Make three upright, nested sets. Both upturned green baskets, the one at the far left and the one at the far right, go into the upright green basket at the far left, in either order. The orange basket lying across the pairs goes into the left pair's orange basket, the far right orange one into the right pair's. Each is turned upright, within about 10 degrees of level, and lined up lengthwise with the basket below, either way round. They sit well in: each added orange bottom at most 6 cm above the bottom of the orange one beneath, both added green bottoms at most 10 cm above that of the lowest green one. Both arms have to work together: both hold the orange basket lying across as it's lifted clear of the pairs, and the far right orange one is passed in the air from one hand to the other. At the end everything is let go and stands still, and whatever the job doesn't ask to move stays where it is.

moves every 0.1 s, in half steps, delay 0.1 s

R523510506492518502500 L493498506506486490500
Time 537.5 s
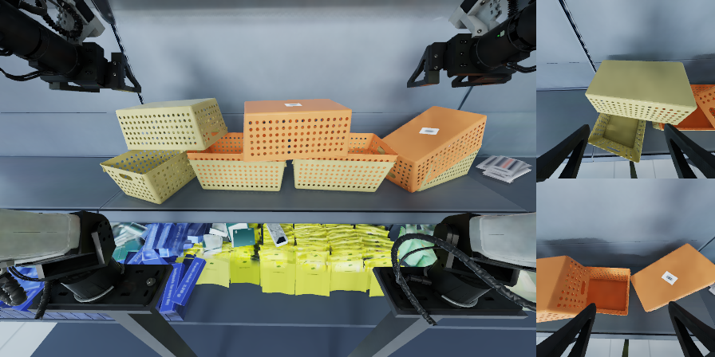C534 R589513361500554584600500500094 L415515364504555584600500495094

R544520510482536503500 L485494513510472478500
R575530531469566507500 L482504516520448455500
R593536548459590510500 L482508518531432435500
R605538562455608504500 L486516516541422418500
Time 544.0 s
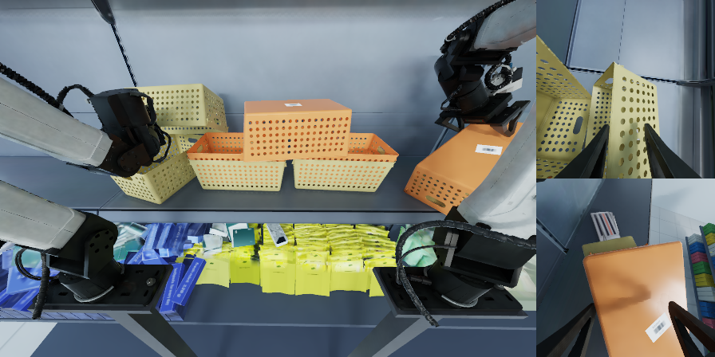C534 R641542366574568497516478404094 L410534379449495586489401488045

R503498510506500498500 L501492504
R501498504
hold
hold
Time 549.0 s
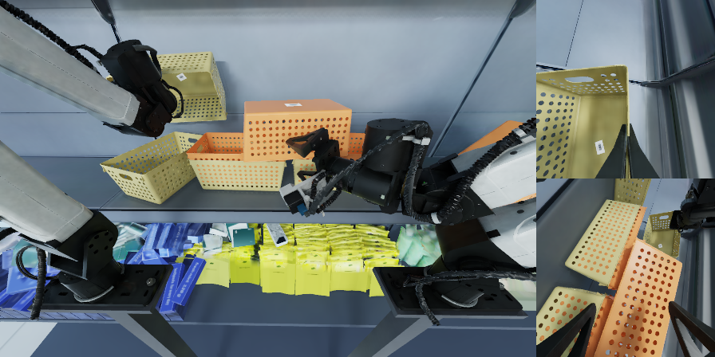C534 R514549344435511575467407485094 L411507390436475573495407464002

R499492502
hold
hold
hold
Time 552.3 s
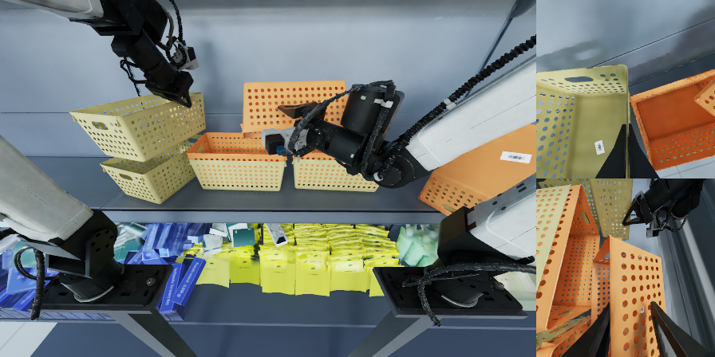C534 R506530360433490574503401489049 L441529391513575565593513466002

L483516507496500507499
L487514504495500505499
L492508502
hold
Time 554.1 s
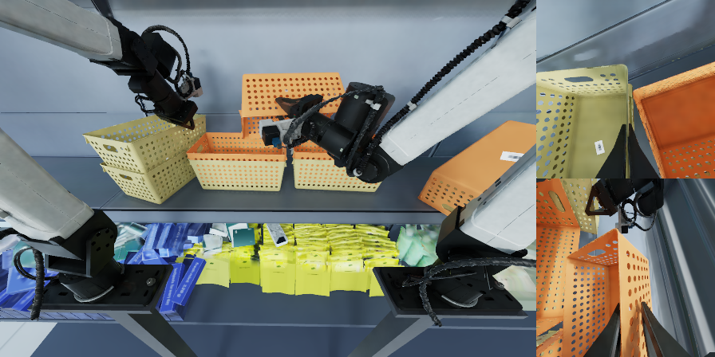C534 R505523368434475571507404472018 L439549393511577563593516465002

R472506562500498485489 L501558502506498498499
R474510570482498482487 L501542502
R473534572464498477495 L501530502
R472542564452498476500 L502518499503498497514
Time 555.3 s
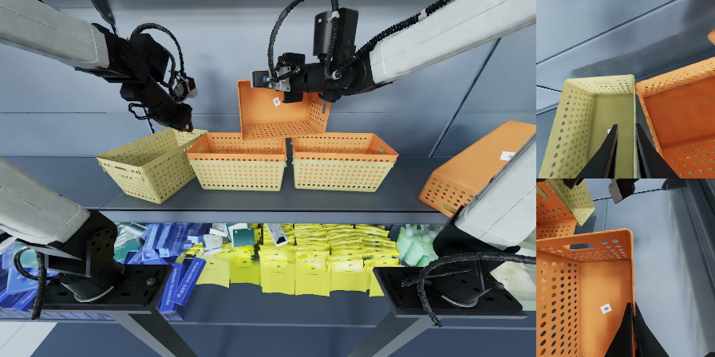C534 R499513393434513574498401516002 L438539387507565576593522472022

R484544554451498487499 L583414470590482479500
R488540539466498489499 L587440477585480471510
R491536526477498492499 L579436484583478464510
R494540516485498492499 L566428492581474454511
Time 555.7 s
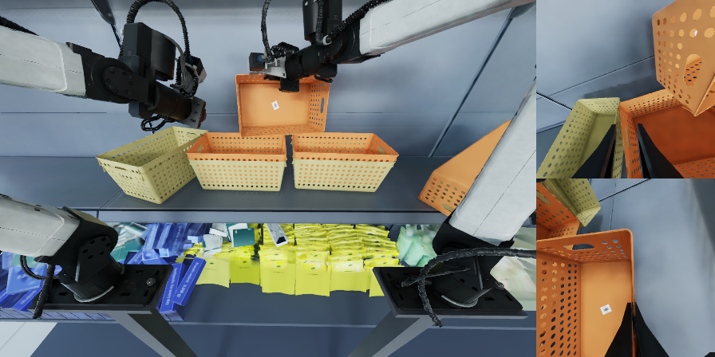C534 R498512399434526571496405532002 L455532381510532594595527481032

R494542516490498493499 L558426492575474449506
R494540516490500493499 L554442493564474448507
R494534514492500494499 L550448492560476448505
R494530514495500495499 L549464498549478453500
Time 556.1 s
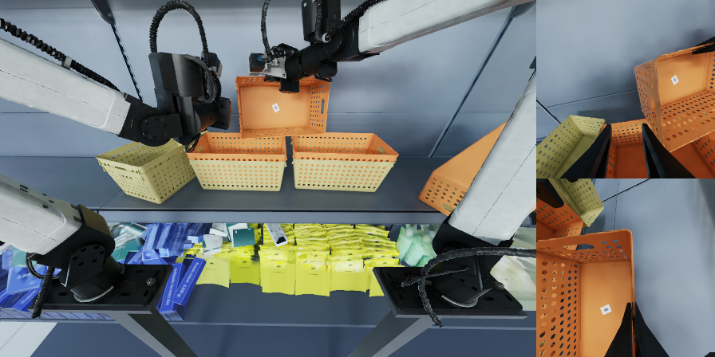C534 R498515399434529570495406534002 L469526382505501600599514495041

R493524512495498495499 L549480503539482462500
R493522512 L538486502527486471500
R494520510 L529480500523492477500
R498520507 L510476493517496481500
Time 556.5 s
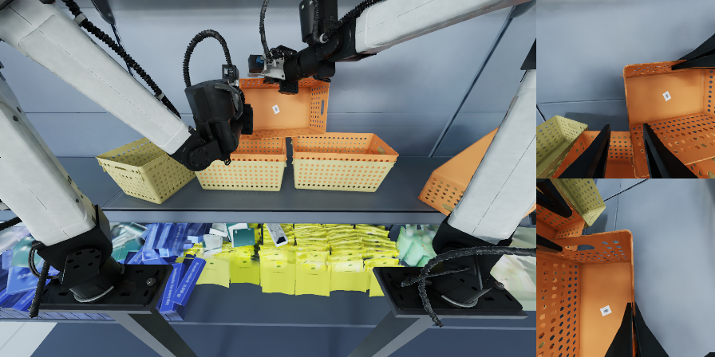C534 R497516400434530569494407536002 L478528384497489599600504503041

R501514502 L504482491511498487500
R501514502 L503490489506500492500
R501514502 L506496490505502495500
R501514502 L507500490
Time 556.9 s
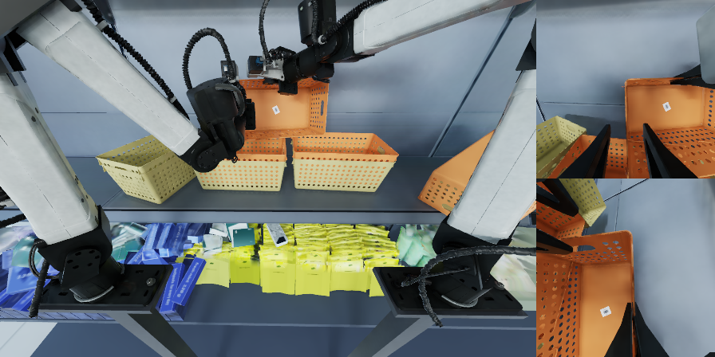C534 R497516400434530569494407536002 L477526384494485599600499506041

R501514502 L507504490
R501512502 L508506491
R501512502 L505510495
R502512501 L501512498
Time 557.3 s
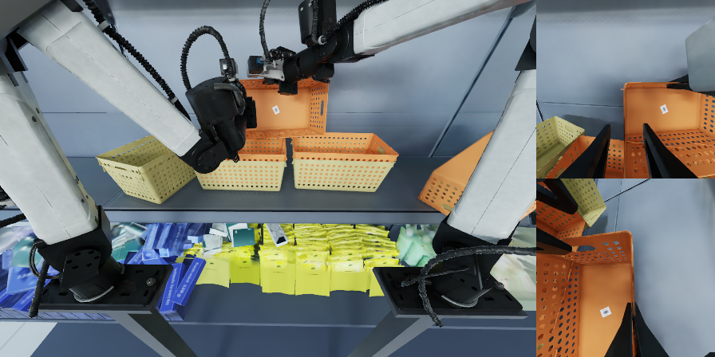C534 R497516400434530568495407536002 L478525383494483598600497505041

R502512499 L499512498
R502512499 L499510498
R502512499 L498508499
R502512499 L499508498
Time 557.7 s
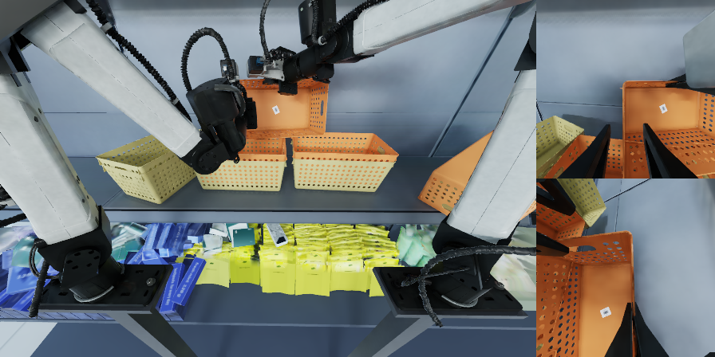C534 R497516400434530568495407536002 L478526383494484598600497505041

R502512499 L499506498
R502512499
R502512499
R502510499
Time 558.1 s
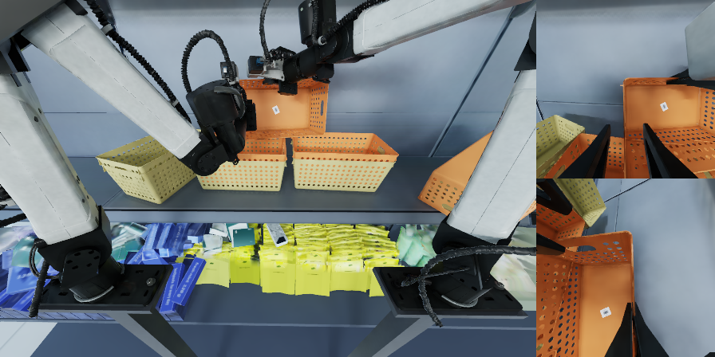C534 R497516400434530568495407536002 L478526383495484599600498505041

R502510499
R502510499 L501486512508506498500
R502510499 L502472522515510496500
R502510499 L499466542522510496500
R502510499 L496464557524506497500
R502510499 L497464561522502498491
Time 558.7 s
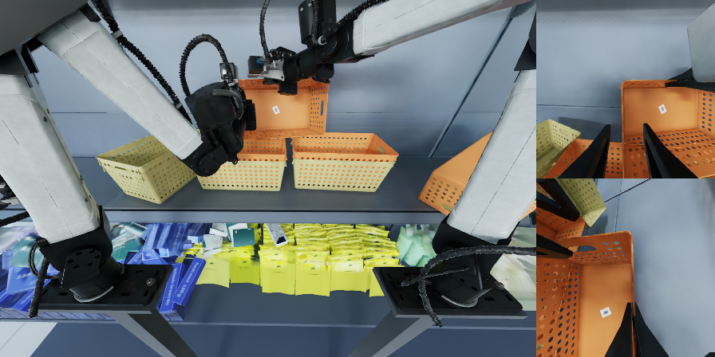C534 R497516400434530568495407536002 L478526386497480598600498502041

R502510499 L500458558522500498491
R500510500 L502458537518500497488
R502510499 L500464523513502496493
R500510500 L499466513511502495500
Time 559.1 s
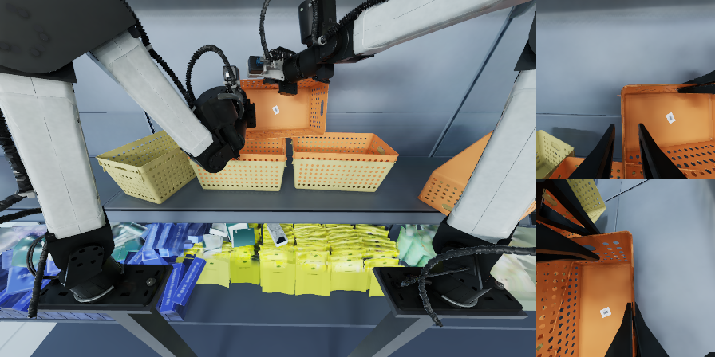C534 R497516400434530568495407536002 L478526393497475597600499503029

R502510499 L499468511509502495500
R500510500 L497470511509500495473
R500510500 L497470511509500495473
R502510499 L497476511507500496491
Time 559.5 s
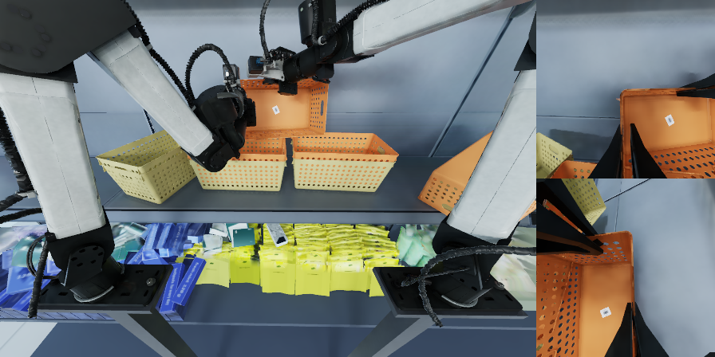C534 R497516400434530569495407536002 L477525394497474596600498503006

R499508498 L504476507508502498500
R501512496 L505478509506502498500
R500514494495500497499 L504480507504500501500
R501502487495500495499 L505470503503500503499
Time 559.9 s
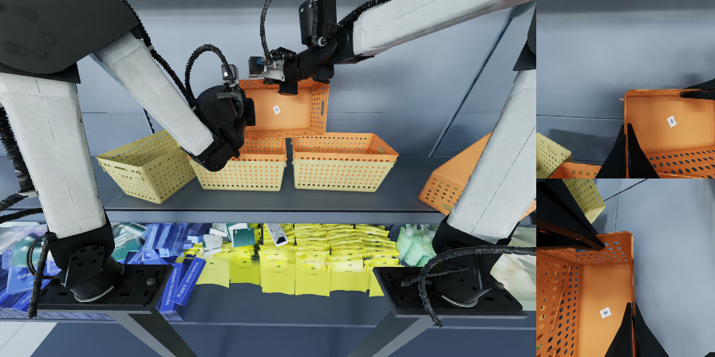C534 R497516401434530569495407535002 L477525395497473596600497502002

R499490484492500494499 L504460499501500504498
R500466477493500496499 L504440493
R499438473495498497499 L504422486
R496420470 L498406480505498503498
